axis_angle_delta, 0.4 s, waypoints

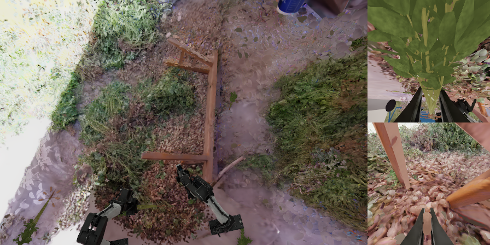R 419 -123 63, 86 29 -42, 32 -95 0, 11. L 205 186 78, -8 -41 -91, 99 -15 -2, 30. Camera 70 -101 1520, 44 -8 -89, -18 -98 0

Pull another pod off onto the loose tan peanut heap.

right position: -0.2 0.1 0.5; rotation: 0.25 0.97 0.01 0.4; gripper: 3.2
left position: 0.0 0.0 0.0; rotation: 0.20 -0.37 -0.91 0.1; gripper: 0.0
